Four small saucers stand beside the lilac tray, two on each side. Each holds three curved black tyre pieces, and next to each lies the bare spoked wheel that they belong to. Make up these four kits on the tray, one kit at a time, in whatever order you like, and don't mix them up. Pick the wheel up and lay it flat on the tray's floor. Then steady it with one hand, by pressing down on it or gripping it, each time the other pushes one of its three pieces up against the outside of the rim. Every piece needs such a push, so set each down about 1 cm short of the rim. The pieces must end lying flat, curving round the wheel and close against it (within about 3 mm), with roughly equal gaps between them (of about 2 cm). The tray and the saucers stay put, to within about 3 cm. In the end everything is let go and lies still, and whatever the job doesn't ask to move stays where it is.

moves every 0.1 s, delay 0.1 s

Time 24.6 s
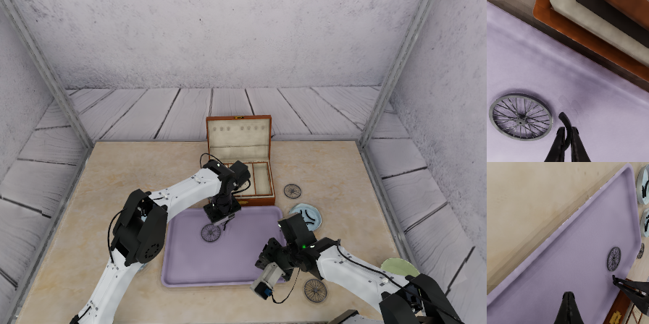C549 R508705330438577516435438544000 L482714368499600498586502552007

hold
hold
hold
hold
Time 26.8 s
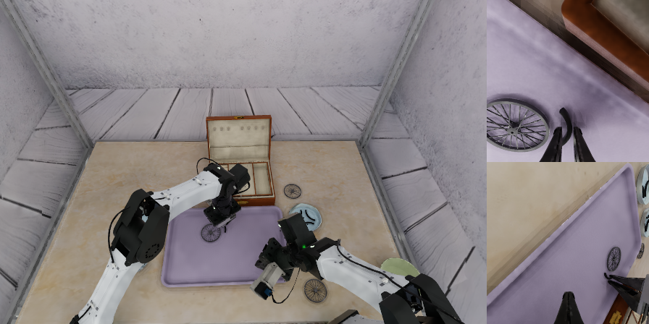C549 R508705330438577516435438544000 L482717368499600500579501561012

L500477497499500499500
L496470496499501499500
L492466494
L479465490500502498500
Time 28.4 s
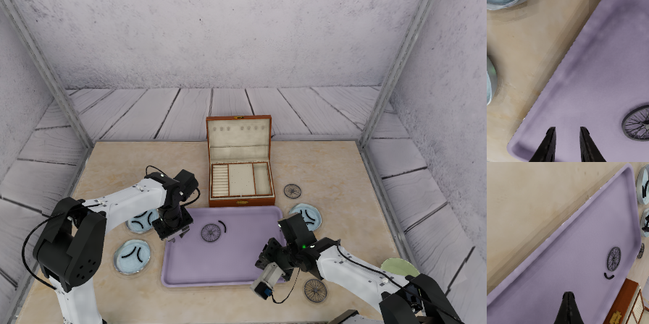C549 R508705330438577516435438544000 L445708351496600494580507559024

L466487489505506496500
L466487490505506496500
L465489490505506497500
L466490490504506497500
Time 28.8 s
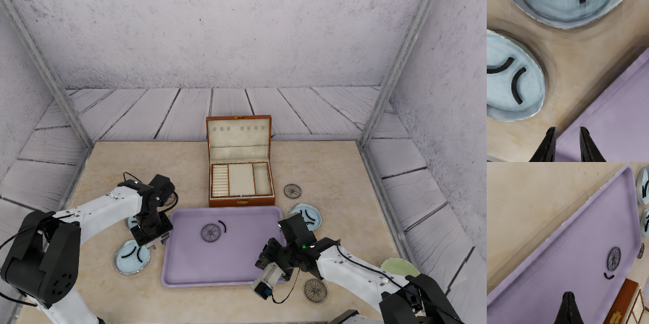C549 R508705330438577516435438544000 L432708345497600495581506558024

L468492491504506497500
L478492495504506497500
L485497497505506497500
L490500499505506497500
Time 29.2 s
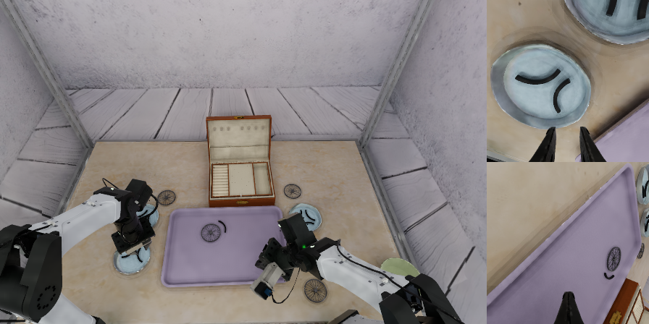C549 R508705330438577516435438544000 L422708341497600495582505557024

L490503499504505498500
L492501502505504498500
L494499504506504498500
L497496505506504498500
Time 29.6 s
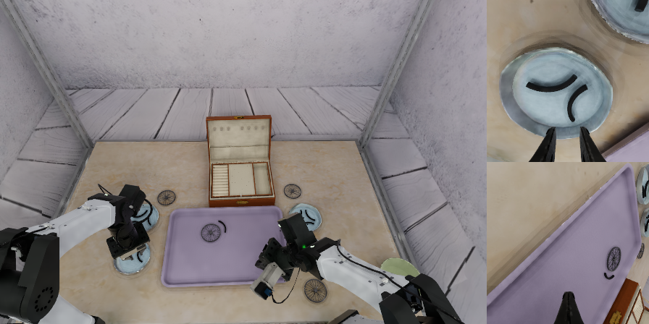C549 R508705330438577516435438544000 L418712339497600494583506555024

L499496506505503498500
L501497507505503498500
L501500506505503498500
L500502505504503498500
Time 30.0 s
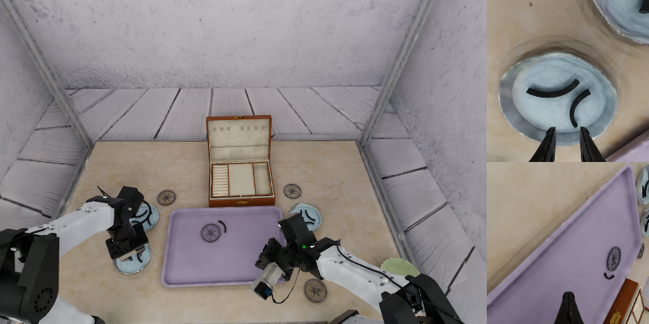C549 R508705330438577516435438544000 L417713339498600495584504554024

L501501505504502498500
L501498506504502498500
L501497505503502498500
L501496504502502498500
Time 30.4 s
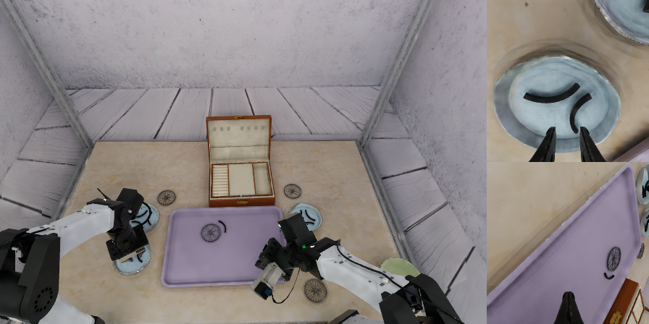C549 R508705330438577516435438544000 L417714339498600497585503553024

L501496504502501498500
L501496503
L501496503
L501496503
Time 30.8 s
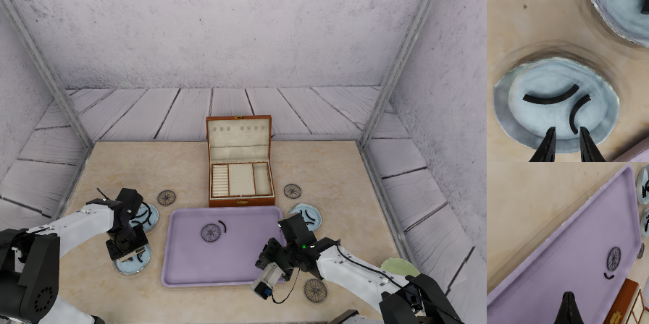C549 R508705330438577516435438544000 L417714339499600497585503552024

L501496503
L501496503
L501496503
L501497503
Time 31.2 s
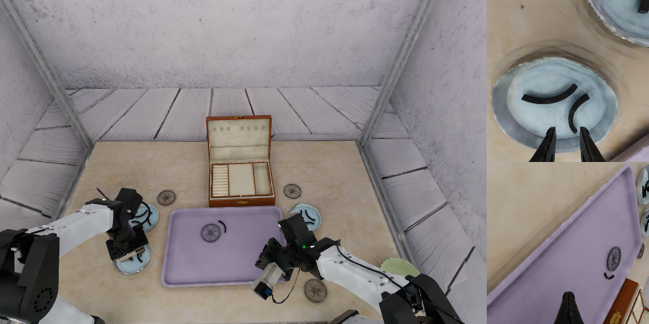C549 R508705330438577516435438544000 L417714339499600497585502552024

L500498502
L500499502
L500499502
L500499502
L500499502
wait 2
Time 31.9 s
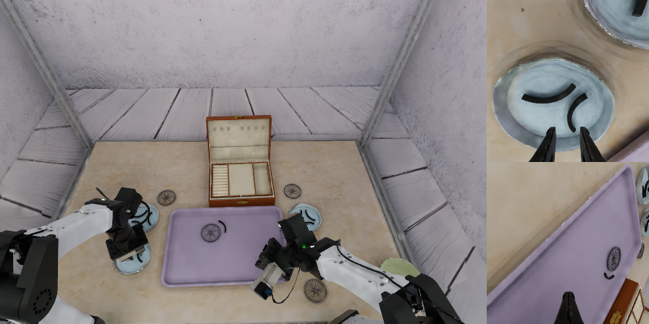C549 R508705330438577516435438544000 L417714340500600498585501552024

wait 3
L500503501500501501500
L500507501
L500511501
L500515499
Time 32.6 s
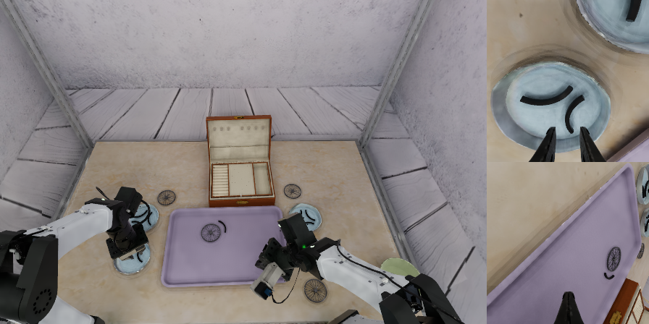C549 R508705330438577516435438544000 L418713341500600500585500552024

L499519495497501501500
L498522490495501502500
L498520487494501502500
L498518487494501502500
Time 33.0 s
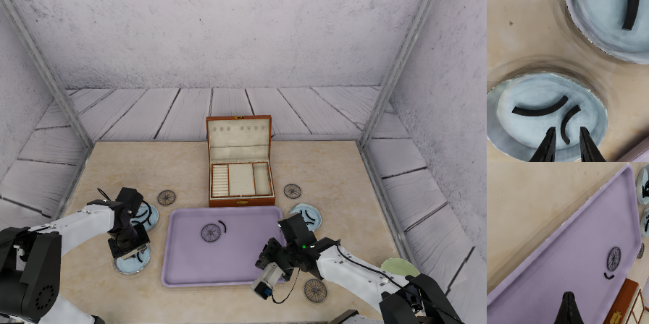C549 R508705330438577516435438544000 L418716342500600501585499552024

L498514489495501501500
L498513489495501501500
L498511489495501502500
L498511489495501502500
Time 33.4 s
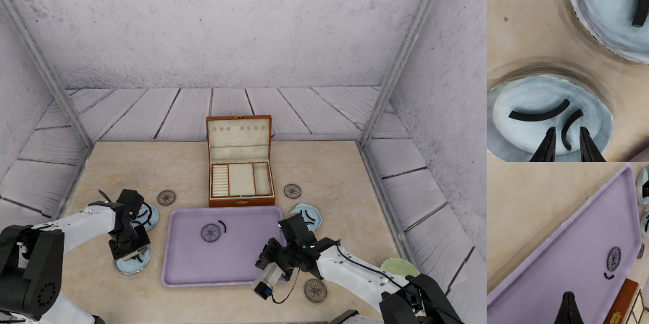C549 R508705330438577516435438544000 L418717342500600501586500552024

L498511488495501501500
L498511488495501501500
L498509490496501501483
L499509490496501501483
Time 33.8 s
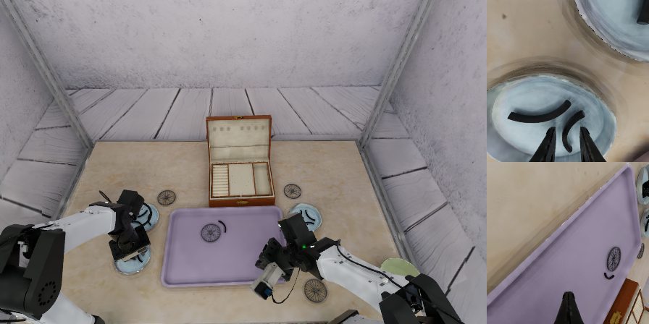C549 R508705330438577516435438544000 L417718341499600500586501552019

L500507490496501501492
L501504490496501500500
L501498494498501500500
L502492498499500499500
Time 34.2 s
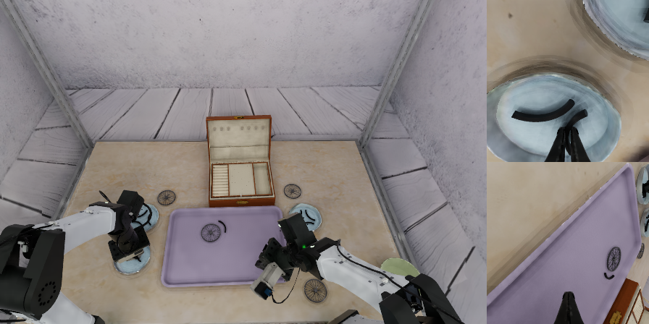C549 R508705330438577516435438544000 L417718341499600499586502552007

L502483498
L502475498
L506468502501508499500
L510465504501515499500
L521471508500519500500
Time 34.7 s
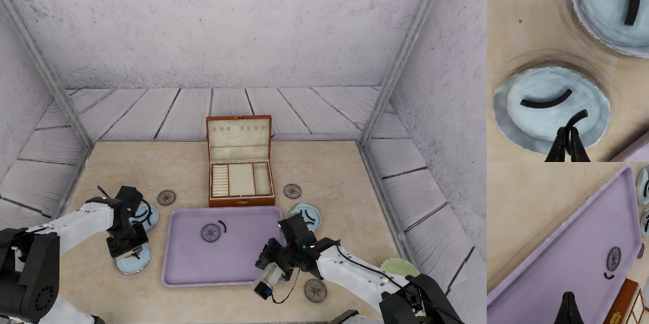C549 R508705330438577516435438544000 L417712342499600500587501549007

L531477511498520500500
L531484511498517500500
L531493512497515501500
L532498512496514501500
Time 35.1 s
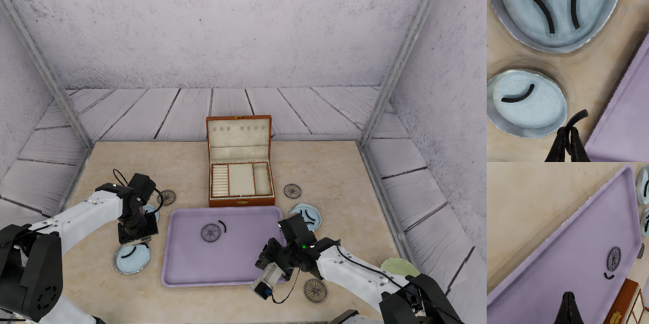C549 R508705330438577516435438544000 L427705347499600502595500531007

L536499516497515501500
L539498519498516500500
L539497519499516500500
L538497519499515500500
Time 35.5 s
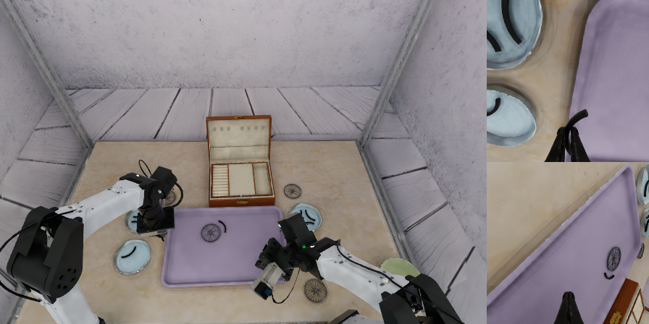C549 R508705330438577516435438544000 L438705354499600500599501516007

L539499518498515501500
L538501517498515501500
L534502515498514501500
L524501509498511501500
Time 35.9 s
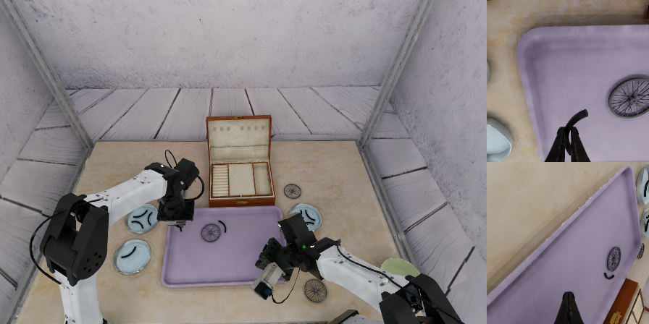C549 R508705330438577516435438544000 L451705362499600501600501501007

L518505506498511501500
L514508503498511501500
L513511503498511501500
L512511504498510501500
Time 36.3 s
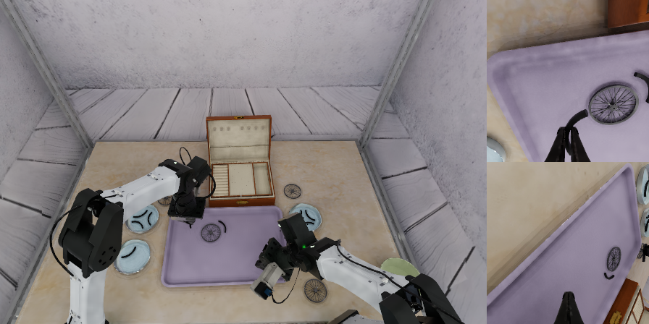C549 R508705330438577516435438544000 L457707365499600501600501490007

L513508505499509501500
L510504503500507500500
L506504501500508500500
L504506500500509500500
